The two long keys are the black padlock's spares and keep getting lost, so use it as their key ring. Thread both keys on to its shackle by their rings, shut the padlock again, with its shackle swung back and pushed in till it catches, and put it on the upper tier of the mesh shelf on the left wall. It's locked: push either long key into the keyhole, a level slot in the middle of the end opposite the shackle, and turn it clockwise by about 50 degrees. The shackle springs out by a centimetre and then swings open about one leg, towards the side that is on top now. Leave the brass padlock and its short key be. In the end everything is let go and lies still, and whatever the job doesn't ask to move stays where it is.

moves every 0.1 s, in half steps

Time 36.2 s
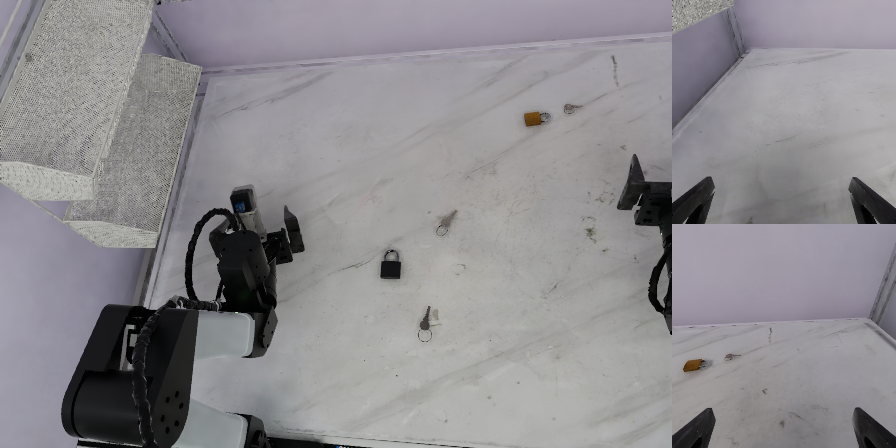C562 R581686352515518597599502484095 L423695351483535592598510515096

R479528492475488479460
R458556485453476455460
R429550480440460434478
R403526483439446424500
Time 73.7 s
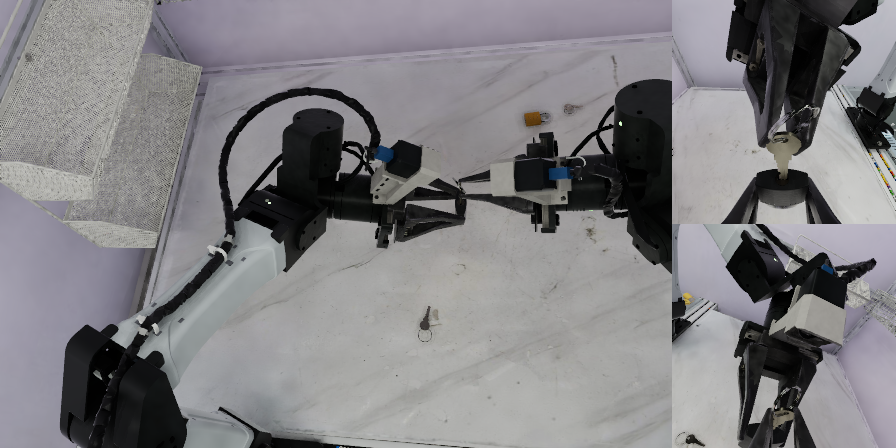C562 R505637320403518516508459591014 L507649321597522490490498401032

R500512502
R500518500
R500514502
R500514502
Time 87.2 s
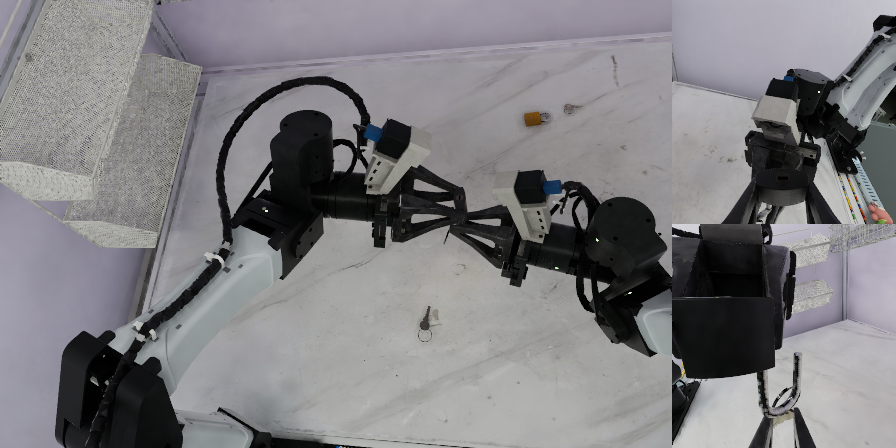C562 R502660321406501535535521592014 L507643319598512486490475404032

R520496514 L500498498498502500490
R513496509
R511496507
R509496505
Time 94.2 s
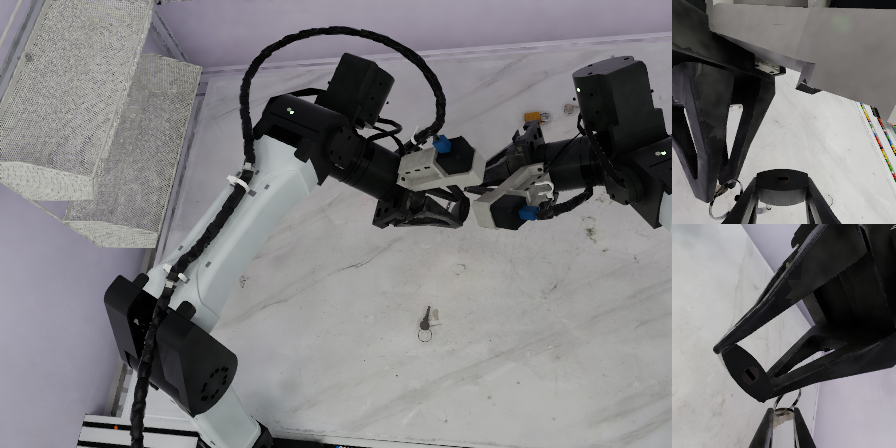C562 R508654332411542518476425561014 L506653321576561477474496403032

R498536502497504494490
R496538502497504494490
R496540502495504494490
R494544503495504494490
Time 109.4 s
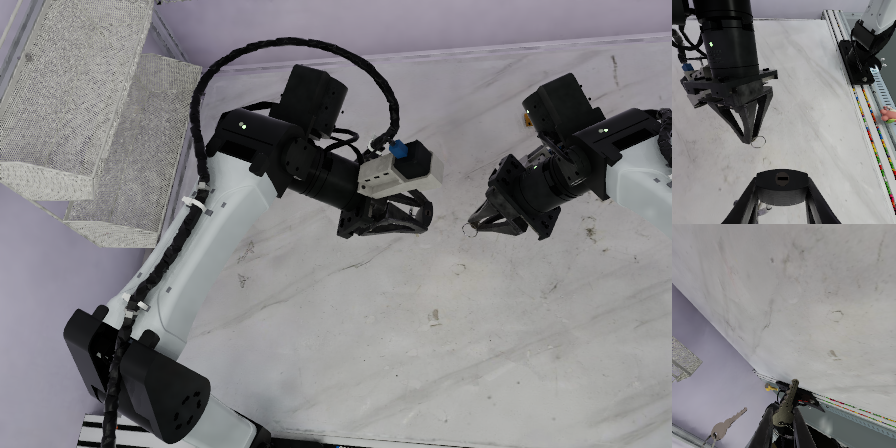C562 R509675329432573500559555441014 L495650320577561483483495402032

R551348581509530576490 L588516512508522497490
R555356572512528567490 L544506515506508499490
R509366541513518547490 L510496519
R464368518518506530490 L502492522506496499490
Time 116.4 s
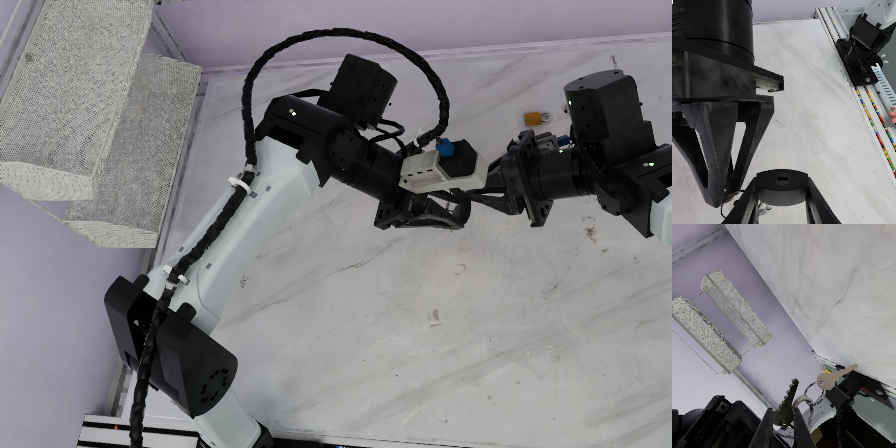C562 R506656333411542518523575438014 L506653321576562478474497404032

R494526503
R496520504
R496520504
R498522504
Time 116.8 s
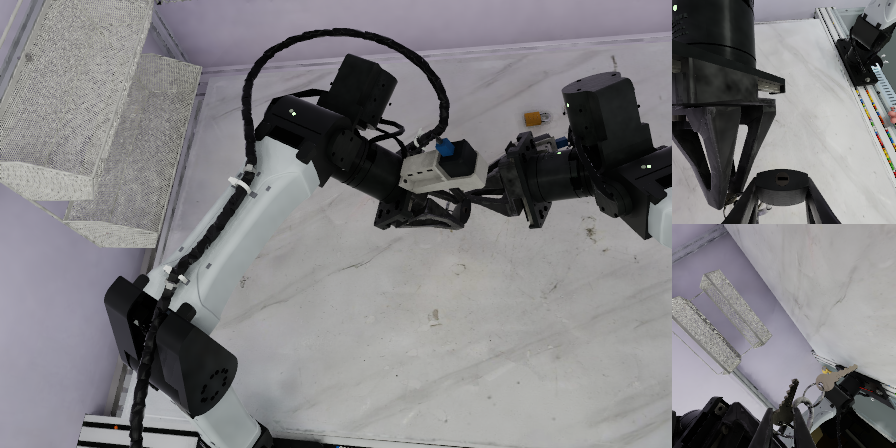C562 R505656333411542518523575438014 L506653321576562478474497404032

R498522504
R498522504
R498518504
R500512502
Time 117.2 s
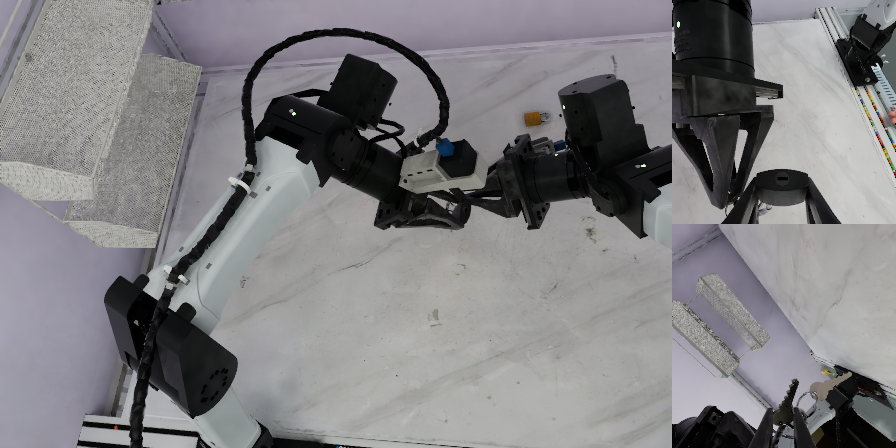C562 R505659333411543517524574437014 L506653321576562478474497404032

hold
hold
hold
R500498500500500500515
R500498500500500500515
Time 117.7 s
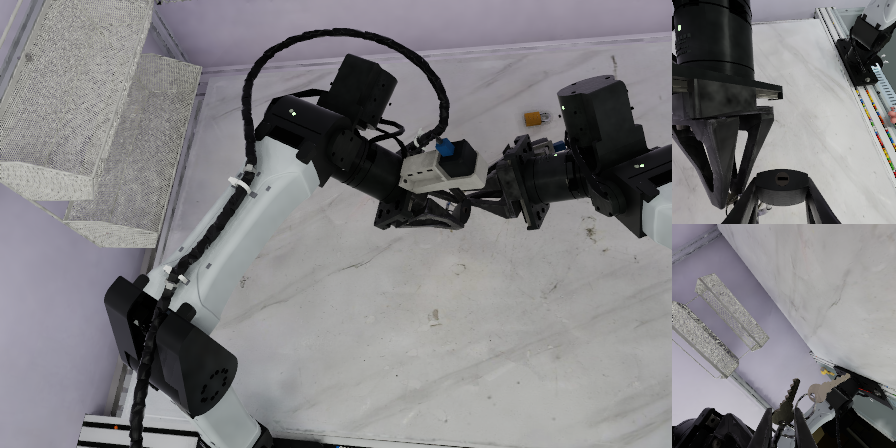C562 R505659333411543517524573436015 L506653321576562478474497404032

R500498500500500500512
hold
hold
hold
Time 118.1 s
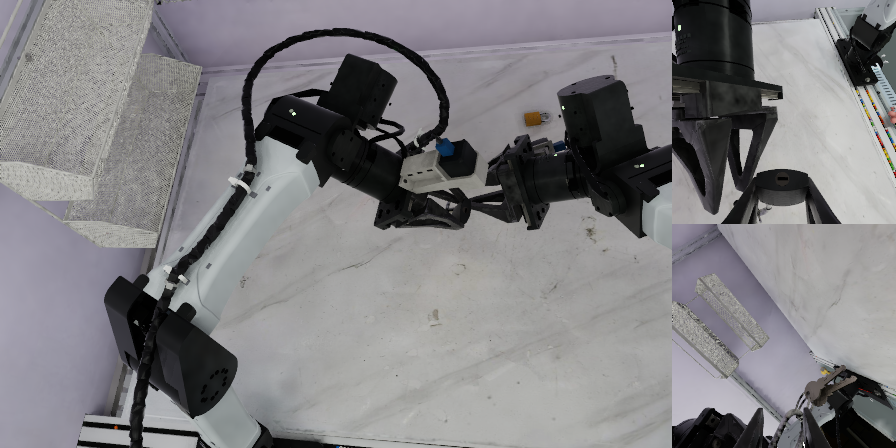C562 R505659333411543517524573436027 L506653321576562478474497404032

hold
hold
hold
hold
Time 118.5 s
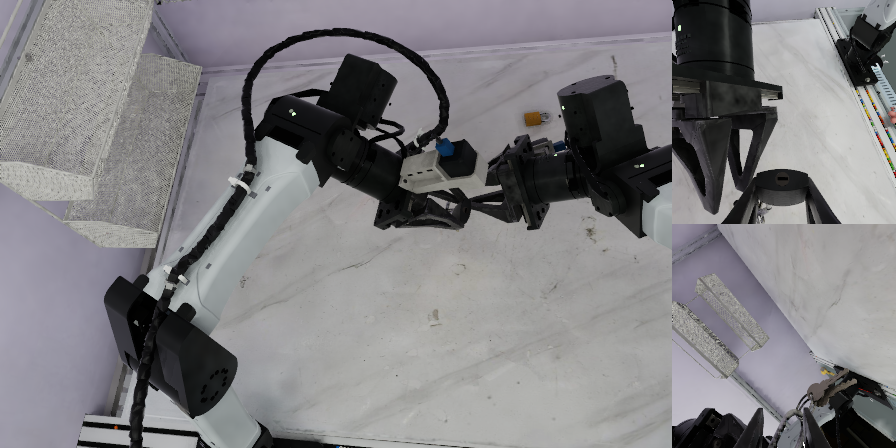C562 R505659333411543517524573436027 L506653321576562478474498404032

hold
hold
hold
hold
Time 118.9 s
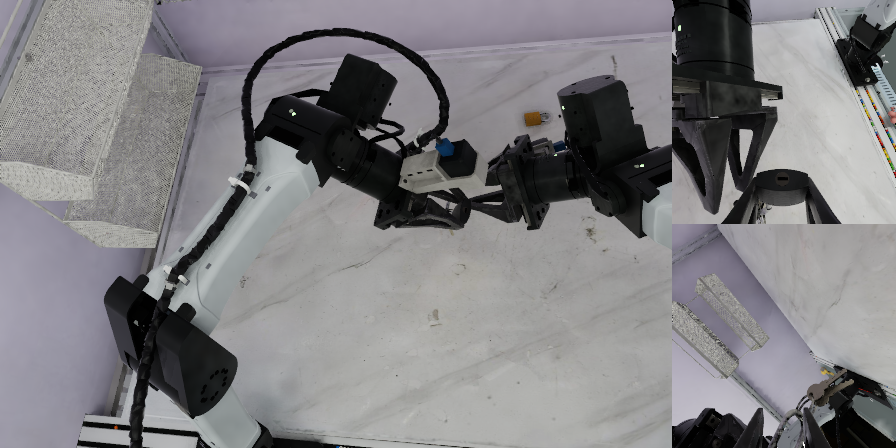C562 R505659333411543517524573436027 L506653321576562478474498404032

R509496495500496500500
R519492490500494500500
R542496493504492500500 L502498504498498500490
R558496497508492503500 L503498508496494500490
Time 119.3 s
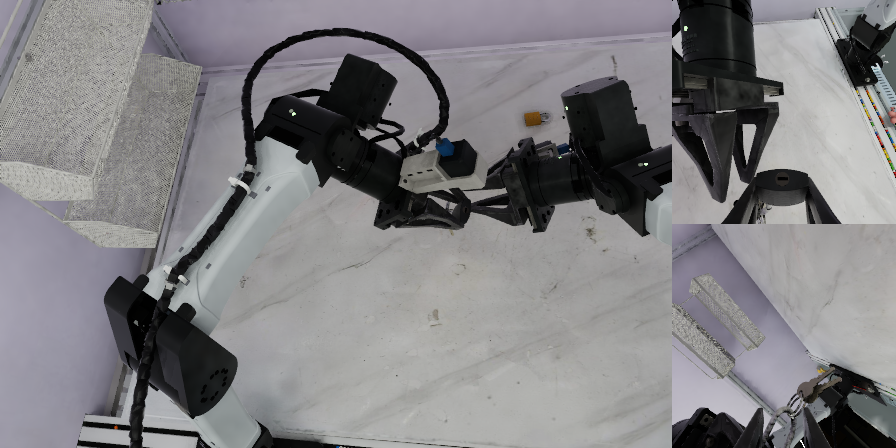C562 R508660333412545515526572436027 L506653321576562478474497403032

R577500505526490501500 L499494512484478504490
R583504507542488499500 L496488519474462505490
R560500495576476491500 L488482521462444506490
R533488486603466484500 L483478526453432507490
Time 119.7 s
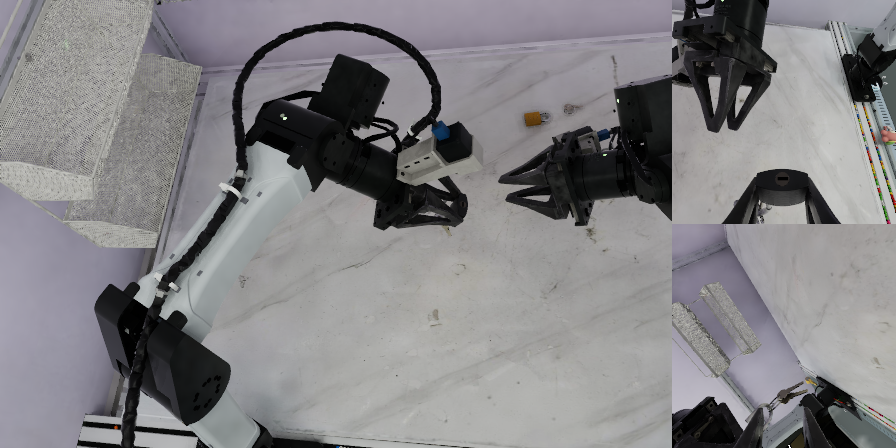C562 R520664335413545521530582451027 L505651322578560483491483402032

R512464483626458480500 L481474530448424506490
R503450488640456478500 L482476534444420504490
R501448490644460476500 L482478536442420501490
R501454492644464472500 L480478538441418497490
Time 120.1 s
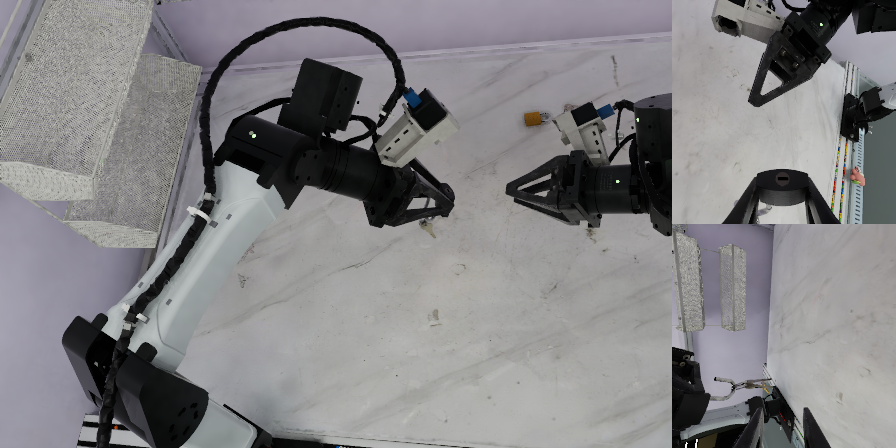C562 R522661331412539529543589511027 L501646324581558496526457414032

R501454492645468469500 L480476540441418493490
R499450492645470467500 L481476542442420488490
R499446492647472465500 L485472544444420484490
R499444492647476463500 L487472546443420480490
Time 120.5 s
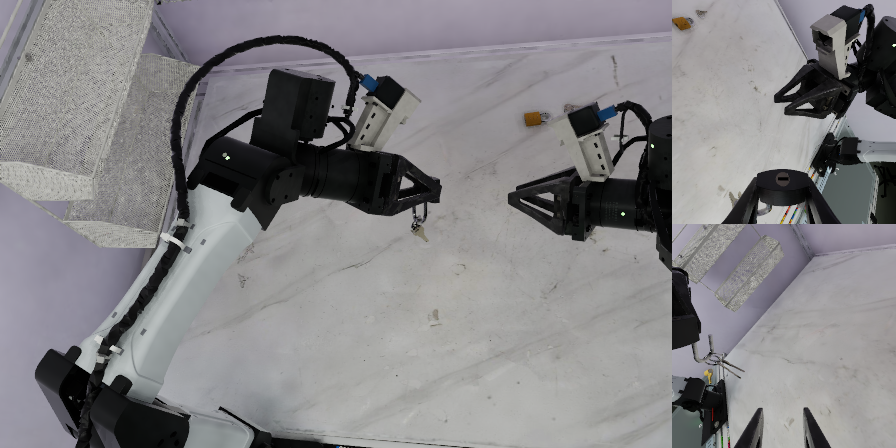C562 R522659328412531537548556568027 L498643326583555509551433446032

R499444490649480461500 L482484540442420484490
R501446488647484461500 L476496539440418487490
R501444488647488461500 L474500539448416502490
R503444488646490459500 L476498541453416515490
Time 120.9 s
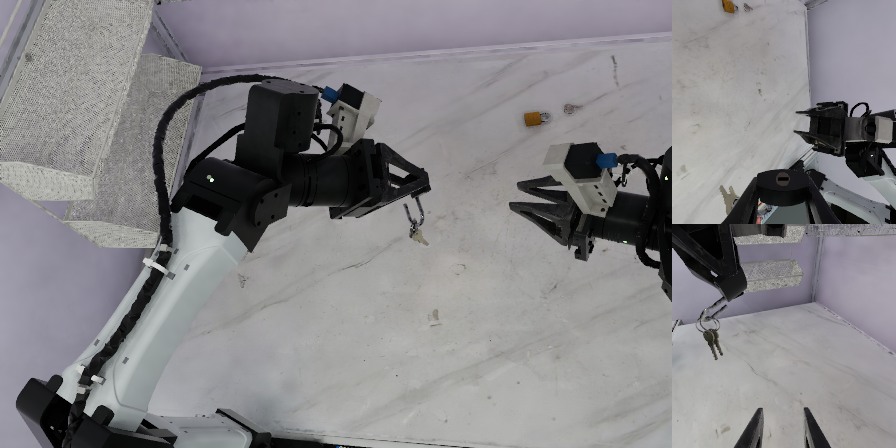C562 R522656326413520545544493589027 L494642328578558523561421490032

R502442486646494459500 L485486542465416524490
R502440484648498459500 L490476539471416525490
R502440482648504459500 L495484543475414527490
R504438479646508459500 L493500545477410527490
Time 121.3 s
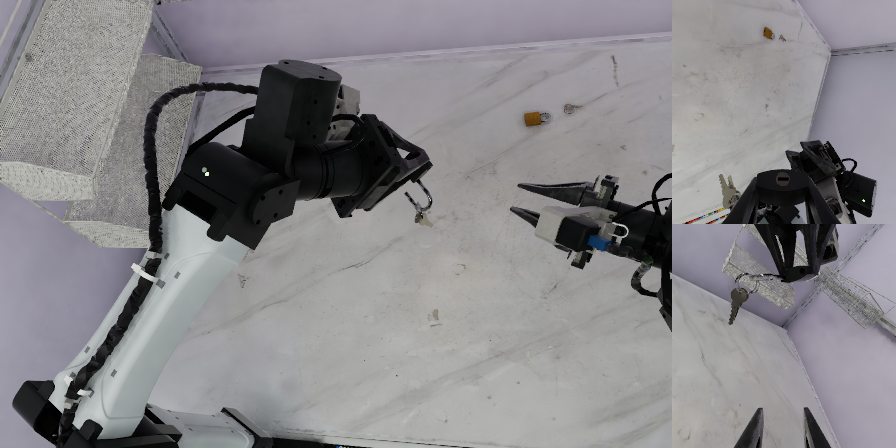C562 R521652324413506550532432565028 L495635330562568539565427522032

R506436479647512461500 L497502543483412524490
R508434479647516461500 L500496538490416521490
R506436479647522463500 L506490534500430516490
R506444479645526463500 L508490531505442511490
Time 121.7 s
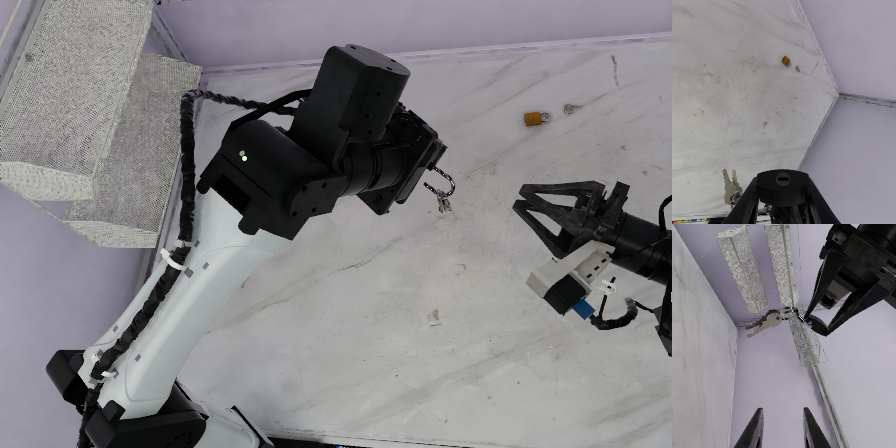C562 R522646322414491551519403514028 L499632331545574550560433545032

R503464488631530465500 L503500528505462509490
R504480496617532467500 L501506526505476507490
R494478501586528476500 L499508526505484507490
R487474506560522483500 L501506524507490507490
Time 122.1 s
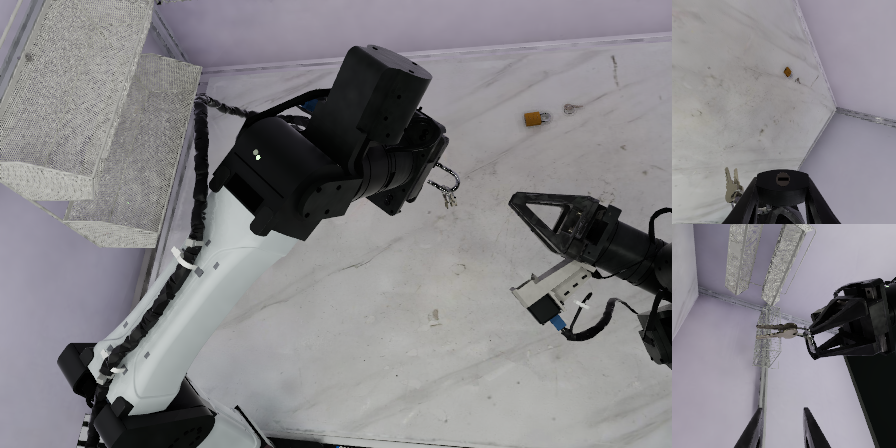C562 R520645322416478550498409458028 L499631332538575555555434552032

R475464511538516494500 L502506522507492507490
R468464522522510499500 L504506522507492507490
R469462526514508502500 L504506522507492507490
R475466525508506503500 L504504520507494505490
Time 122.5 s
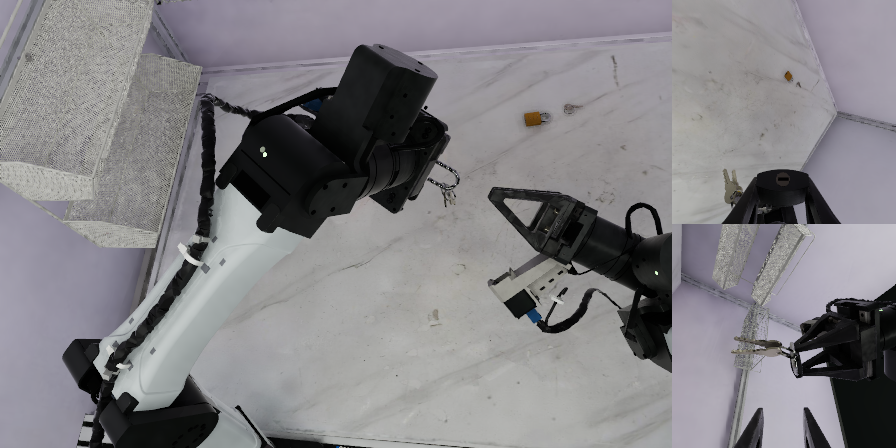C562 R514641323416474548496415447028 L499632333535575556555435552032

R488478517504506504500 L504500514504496504490
R498486514502506504500 L501494508
R504492514500506502500 L503492506
R503490512502506502500
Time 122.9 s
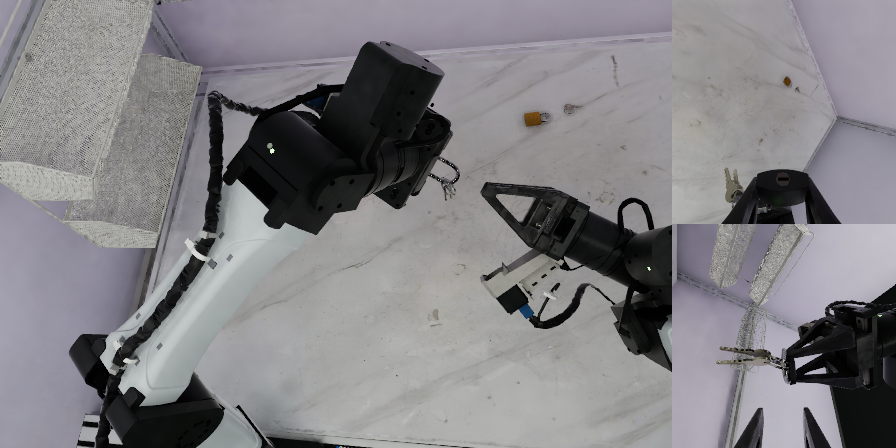C562 R512640324416474548496415447028 L499632334533574558555435552032

R503490510502506504500
R503488510502506504500
R503488508
R502488504
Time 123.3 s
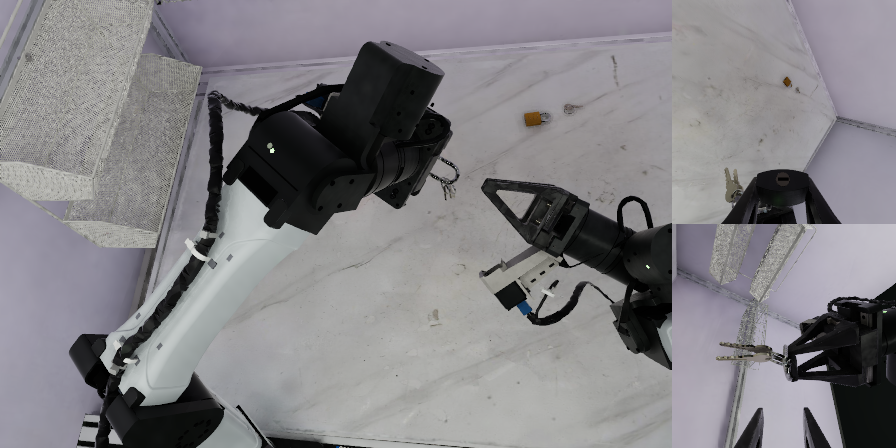C562 R513639326418473550495416447028 L499632335533574558555435552032

R502492502
hold
hold
hold
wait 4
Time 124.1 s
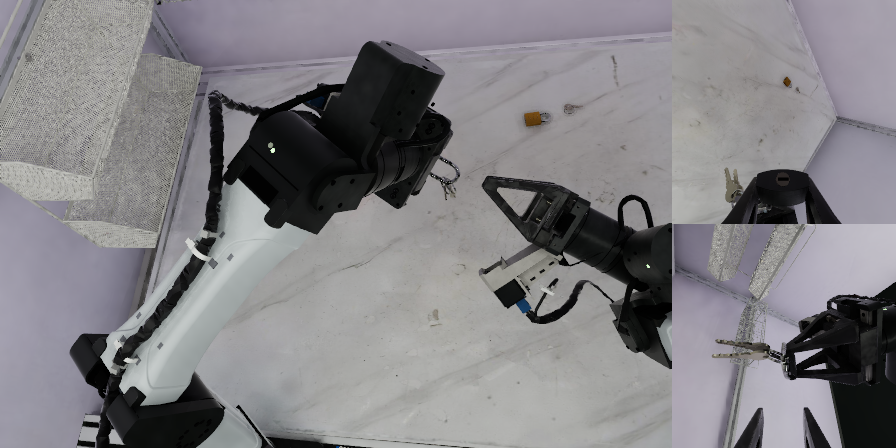C562 R513639326418473550495416446028 L499632335533574558555435552032

hold
hold
hold
R489498509502502498500
R480494520502504496500
